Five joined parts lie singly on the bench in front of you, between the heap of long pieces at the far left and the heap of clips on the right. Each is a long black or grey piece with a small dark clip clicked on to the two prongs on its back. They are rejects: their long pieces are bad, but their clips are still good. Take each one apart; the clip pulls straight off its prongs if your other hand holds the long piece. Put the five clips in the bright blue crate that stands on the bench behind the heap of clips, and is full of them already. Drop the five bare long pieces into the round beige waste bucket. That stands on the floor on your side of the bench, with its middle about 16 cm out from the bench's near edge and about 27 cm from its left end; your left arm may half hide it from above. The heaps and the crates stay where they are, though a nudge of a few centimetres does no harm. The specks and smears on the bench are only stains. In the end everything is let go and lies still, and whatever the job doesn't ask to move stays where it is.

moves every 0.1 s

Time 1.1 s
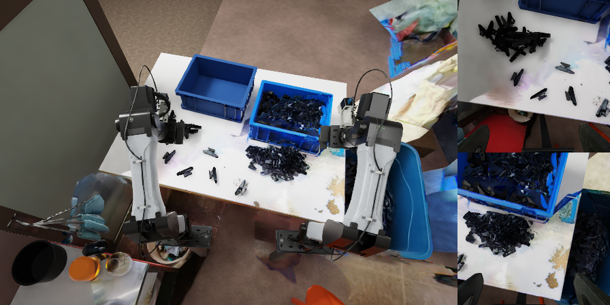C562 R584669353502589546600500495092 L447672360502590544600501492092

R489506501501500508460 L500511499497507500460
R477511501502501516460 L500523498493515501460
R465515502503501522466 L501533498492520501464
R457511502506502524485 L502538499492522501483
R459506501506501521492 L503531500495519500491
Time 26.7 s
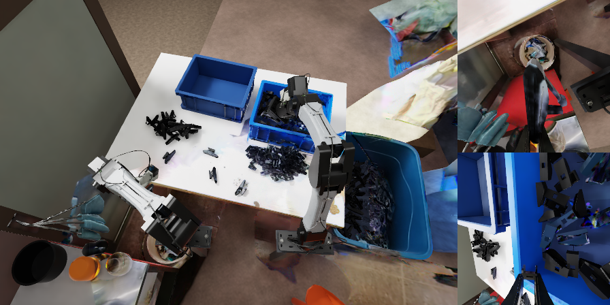C562 R537705406450577540574562473013 L416715317499600502581502441010

R521522518499499489490 L483513470496498497491
R522525519499500489490 L480514468496497497491
R522527516498500490490 L484513472496499497491
R520522513497501490490 L488511476497499497491
R517515511498501491490 L490510480497499497491
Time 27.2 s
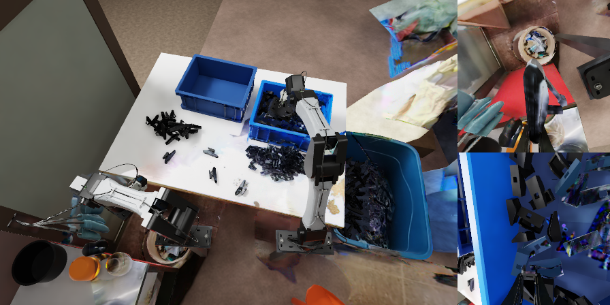C562 R542714411460585535582550472013 L408717307499600501585502447010

R514510510499501492490 L491509484497499497491
R512508508500501494490 L493507487498499497491
R511509507499501494490 L493505488498498498491
R509511505498501495490 L492504490
R508511505498500495490 L492504491498498499491
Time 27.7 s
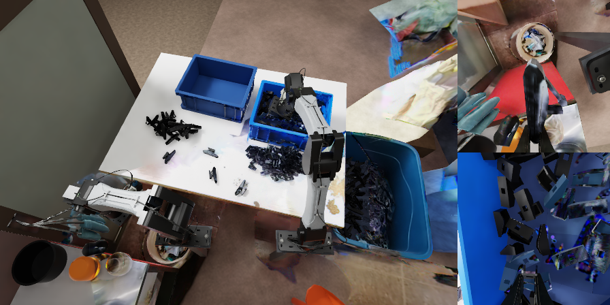C562 R545717414467588535586543472013 L406719303501600501586500449010

R508511504498500496490 L493504490
R507509504499501497490 L493504491
R506508502 L495503493
R505507501 L497503495
R504506501 L498503495
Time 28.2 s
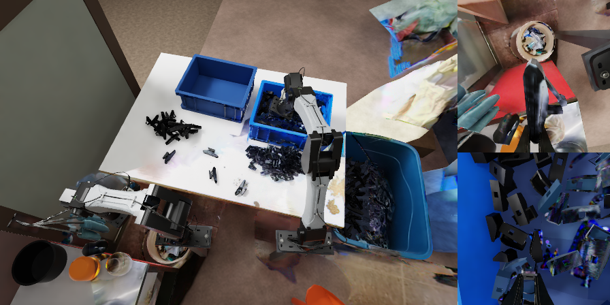C562 R546718415470589534587540472013 L404719302501600501586500449010

R504506501 L498503495
R504506501 L498503495
R503506501 L499503496
R502505500 L499501497
R501505500 L500501497
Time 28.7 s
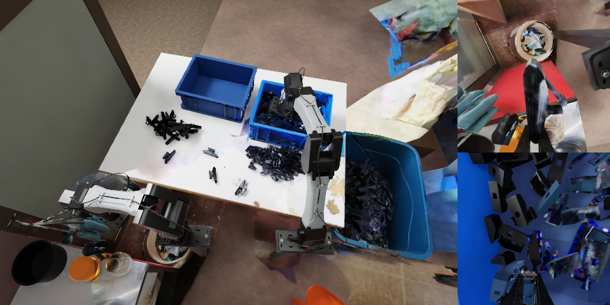C562 R546718415470589535587540472013 L404719301502600500586498449010

R501504499 L500501498
R501504499
R501504499
R501503499
R500503499
R500503499
R499503499
R499503499
R499502499
R499502499
R499502499
R499502498
R499502498
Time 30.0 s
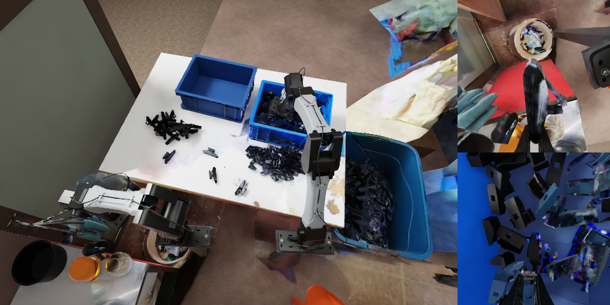C562 R547719416470589535587540472013 L404719301502600499586498450010

R500502498499499500526 L500500500500499500527
R500502498499499500526 L501500500500499500527
R500501499500500500520 L500500500500499500519
R500497500
R500497500
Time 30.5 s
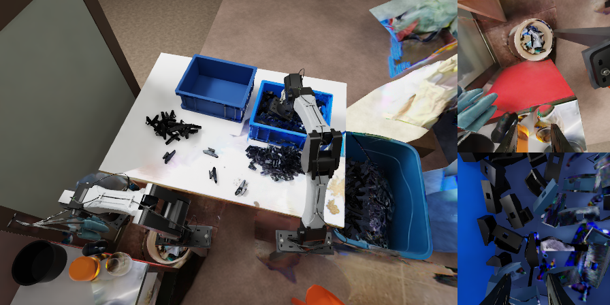C562 R547720415470589533587540471037 L404719301502600499586498450035

R500497499
R495485493504503505500 L506501514501499500500
R489473487508506510500 L512501528502500499500
R490472484506506509500 L511501526
R486463480506506511500 L514502528502498498500
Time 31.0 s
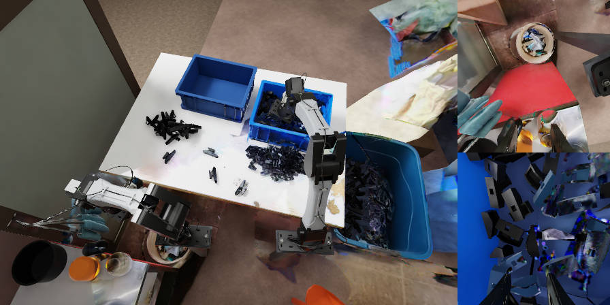C562 R546719412468586539584545469038 L405719307501600499585498448035

R482454482508506512500 L517502534503497498500
R478445479510506514500 L520503541503497498500
R479446485511505512500 L516503532503496498500
R476449481511505512500 L516503531503495497500
R474454476511505512500 L517503535503496497500
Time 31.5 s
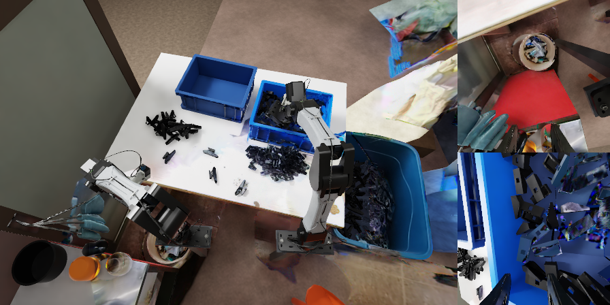C562 R541709405462579548576556466038 L411720320501600500585499447035

R471456470511506513500 L519502542504497497500
R477459477510505511500 L514500533504496497500
R477464475510506512500 L513498535504495498500
R476471473511507512500 L514497539504496498500
R473476465510507513500 L517497545504497498500
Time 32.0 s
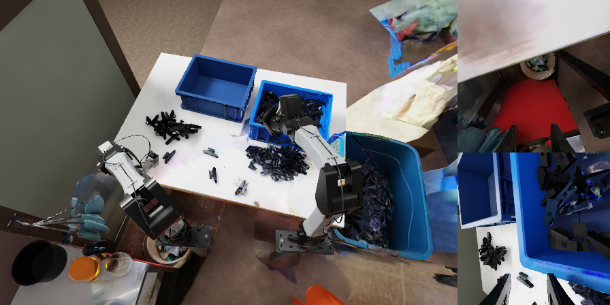C562 R530704394455568557565569469038 L416722334503600501585498447035

R480476473508506510500 L513497534504497498500
R483477475508508510500 L513497535504496498500
R481478474510509511500 L515497538504497498500
R476481467510509512500 L518498545504498498500
R484480475508508510500 L515498534503498497500
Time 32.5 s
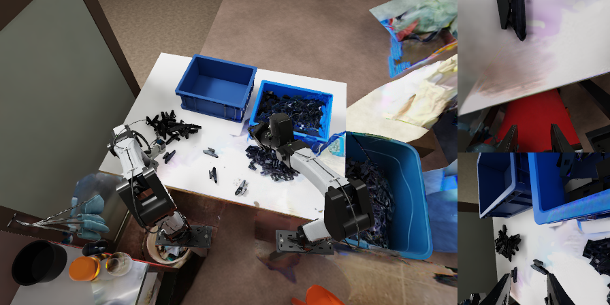C562 R520703382451558565555578472038 L421722348503600503585499447035

R486482477508509510500 L515498534503497497500
R484484476510510511500 L516499538504497497500
R479487469510510512500 L519499545504498497500
R487486478508509510500 L516499534503498497500
R490488480508511511500 L515502534503498497500
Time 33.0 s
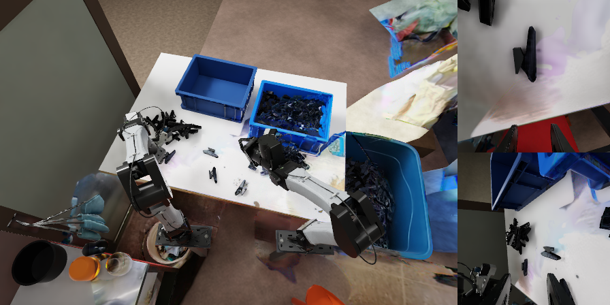C562 R511704370449547572545586475038 L426723362504600505586499448035

R488488478510511512500 L516505536503499497500
R483492471510511513500 L519508543503499497500
R491490480508510510500 L517506532502499497500
R492491481507512511500 L514508526503499497500
R489490479509512512500 L512511524503499497500
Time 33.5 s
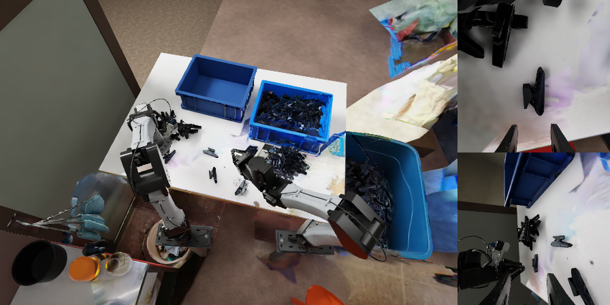C562 R502705359449533580532593482038 L430728374505600508586500449035

R484496472509512513500 L513516526503500497500
R493501482506511509500 L513513519502500497500
R495504483505513508500 L510506511501500497500
R492499482507513510500 L507499507
R489501478507511510500 L506497506
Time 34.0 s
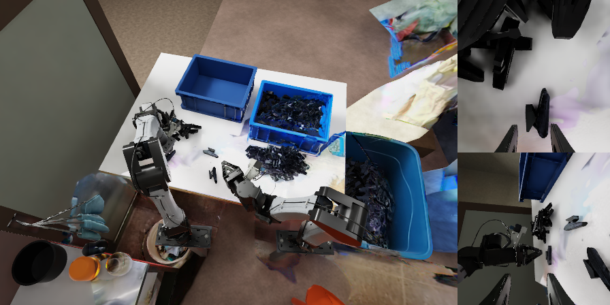C562 R493707348451518585519598490038 L431732379505599509586500449035

R494503482505511508500 L505498506
R498501486505511508500 L505498506
R499498489505510508500 L505499504
R500498491504509507500 L504499502
R501497493503508505500 L502500501
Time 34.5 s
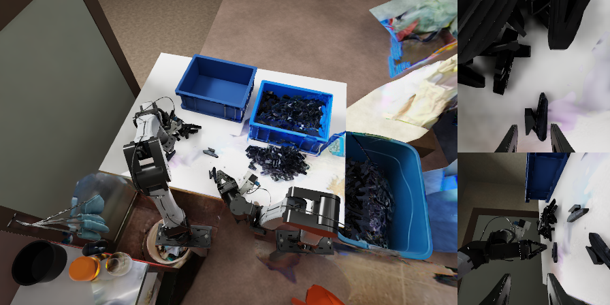C562 R489710341457509590510599494038 L433731380507599510586499449035

R500495494503507505500
R498493495503506506500
R496492495504505506500
R495491495504504506500
R494490496504503505500
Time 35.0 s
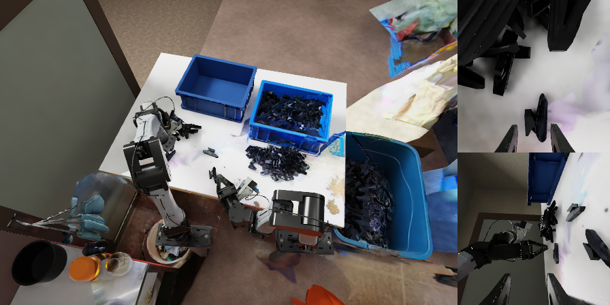C562 R489712339461505592506600497038 L433732380507599510586499449035

R495489498503503504500
R495487500502502504500
R495485500502502504500
R494485500502501505500
R494485500502501505500
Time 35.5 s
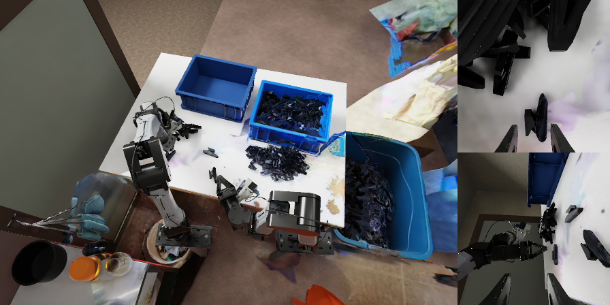C562 R489712338463504593506600498038 L433732380507599510586499449035

R493485501502501504500
R495487500502500503500
R497491500
R499493500
R499494500
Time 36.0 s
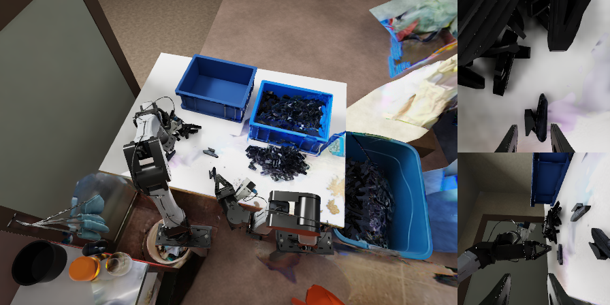C562 R488710338463502593504600499038 L433732380507599510586499449035

R500495500
R500495500
R500496500
hold
hold
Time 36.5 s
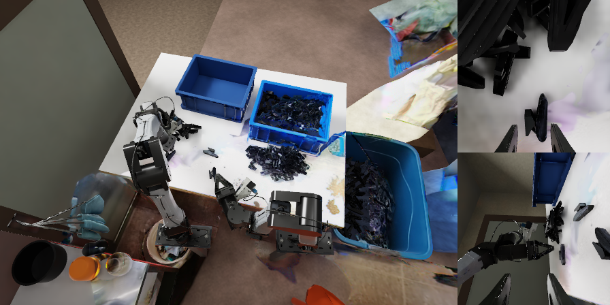C562 R488709338463502593503600499038 L433732380507599510586499449035

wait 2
L503504499
L506508498500499500500
L509512497
L512516493
L511523491497498500500
L508527492497498500500
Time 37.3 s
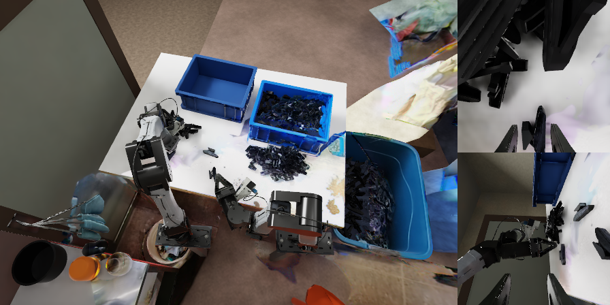C562 R488709338463502593503600499038 L435735383507599514586501449035

L505528491496498500495
L503527489496499500495
L502519490496499500492
L502512490496499500492
L502509491497499500492
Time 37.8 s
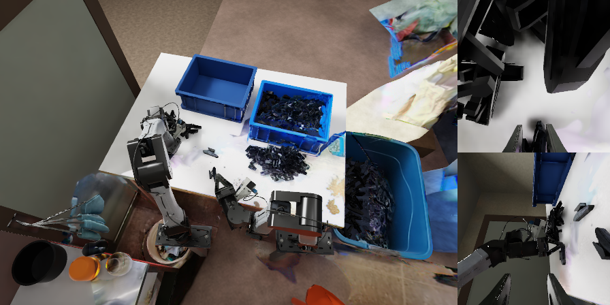C562 R488709338463502593503600499038 L436740382507599513587500450024

L502508491497499500492
L502508491497500500492
L502508491497500500492
L502507493498500500493
L501504495498500501494
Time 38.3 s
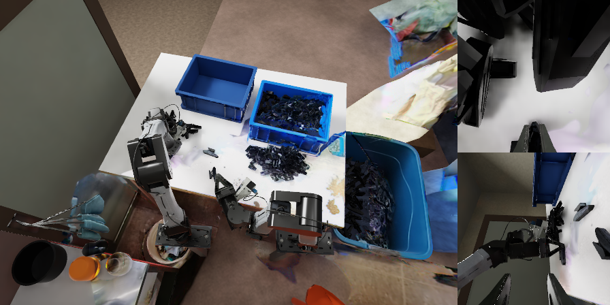C562 R488709338463502593503600499038 L436741381507599511587499450011

L500502497499500501495
L500502498499500500495
L500502498499500500495
L500502498499500500495
L499496497499500500506
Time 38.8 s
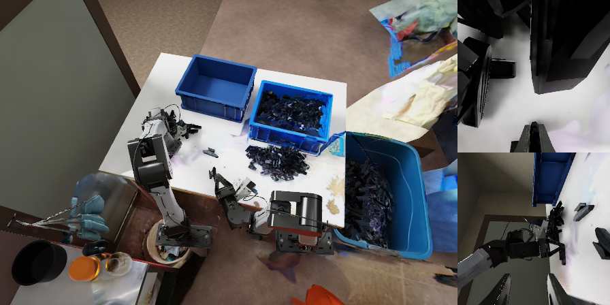C562 R488709338463502593503600499038 L436742381507599511587500450010

L499490497
L500481497500491500500
L500471498501483500500
L503463500503476501500
L505456504505473502500
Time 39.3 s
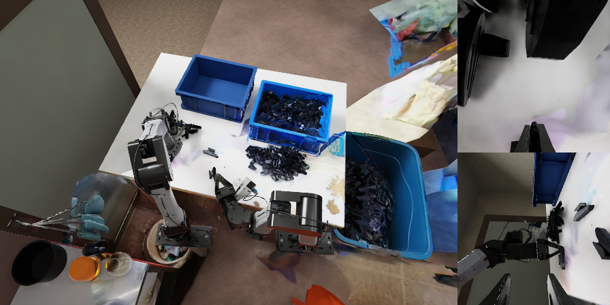C562 R488709338463502593503600499038 L438739376507600505593496464011

L510454506507472503500
L513456506508470503500
L515460506508470503500
L517463503507469502500
L518467500506468502500
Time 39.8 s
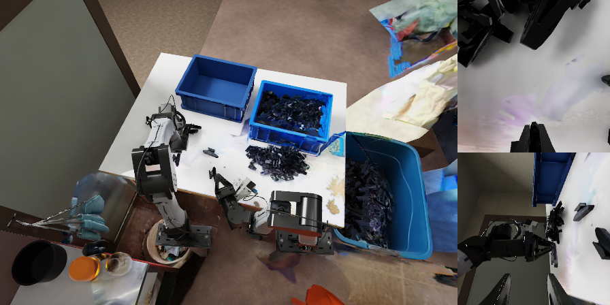C562 R488709338463502593503600499038 L446729374502600507600499496011

L520469499506468502500
L520470498506468502500
L520471497506467502500
L520471497506467502500
L520471497507467502500
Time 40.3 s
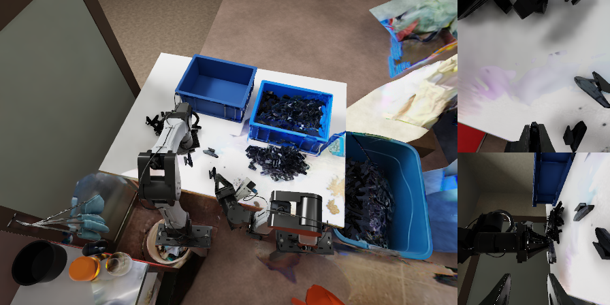C562 R488709338463502593503600499038 L457725370496600505595502531011

L520470499508467502500
L520468501508467502500
R497500508 L520467502509467502500
R493500516 L521467503510467501500
R493500514 L513471505509475501500
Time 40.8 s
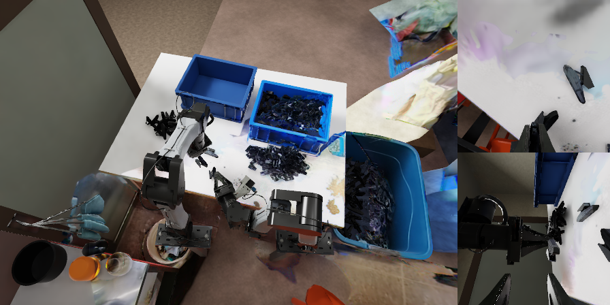C562 R487707340463500593501600500038 L467720366491600502578506562011

R493504515 L511472506509477501500
R493508514 L511473506509479501500
R492509515 L512474505509481501500
R493511511498499497500 L509477506508485500500
R493512510498499497500 L506479506507486500500
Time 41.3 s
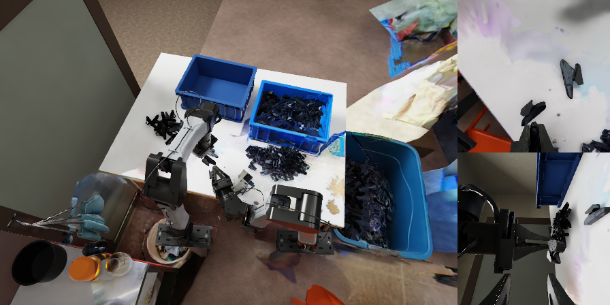C562 R485706345463500593500600500038 L472717364488599502563506578011

R494511510 L505480506507487500500
R494511511 L506480506507488500500
R495513510499499497500 L506481506506489500500
R495513510499499497500 L505482506506489500500
R495512510499499497500 L505483507506490501500
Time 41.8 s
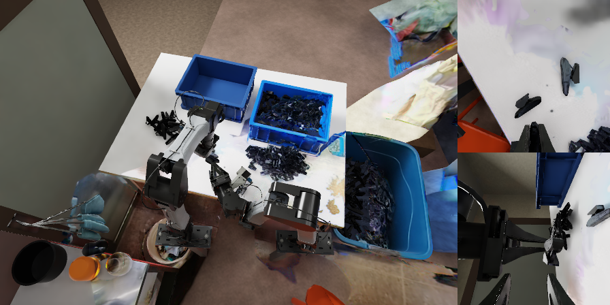C562 R484706349463500593499600500038 L474715363488599502552505585011

R496511507499499497500 L503485507505493501500
R497511504499500497500 L501486508505496501500
R497512503499500496500 L499488508505498500500
R498512503499500496500 L499489508504499501500
R498512502499500496500 L499489508504499501500
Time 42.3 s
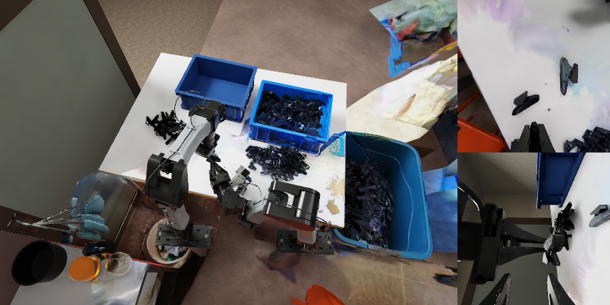C562 R483706349463500593499600500038 L475713364487599502548504588011

R498513502498500496500 L499489508504499501500
R499510502499500497500 L499491506503500500500
R500504502 L499494503
R500502501 L499497501
L500498501
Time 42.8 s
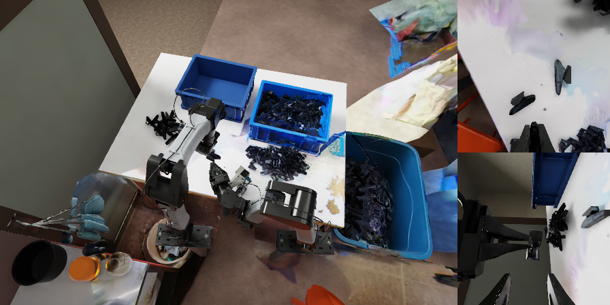C562 R483709350463502593503600499038 L475711365487599505547502588011

hold
hold
hold
hold
R497501508 L500499500500500500490
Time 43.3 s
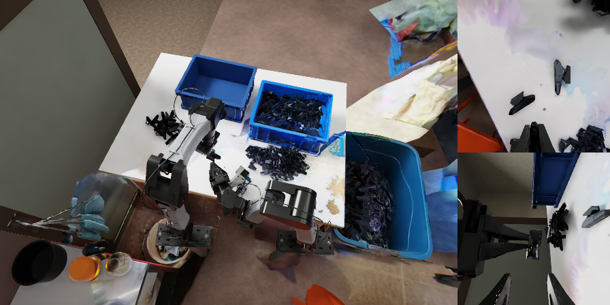C562 R482709350463502593502600499038 L475711365487599505547502588010

R495502515
R494502519
R493502517
R494502511
R495503507
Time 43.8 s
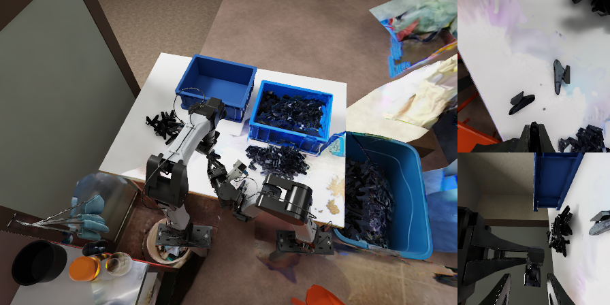C562 R480709357464501593501600499038 L475711365487599505547502588010

R497503502499499499462
R498503501499499498462
R499502500499499499485
R499501500500499499488
R500501500500499499488
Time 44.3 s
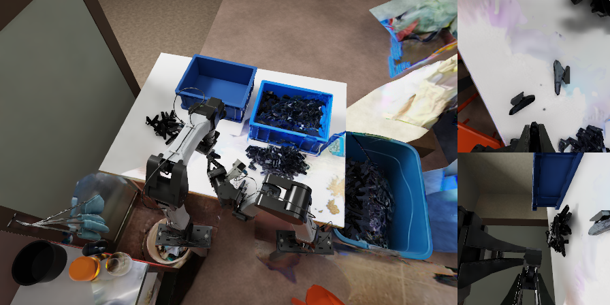C562 R480709357463502593502600499013 L475711365487599505547502588010

R500501500499500499488
R499501497 L502500500
R498501495 L502500501
R495501489 L505501505
R492500484 L507501509
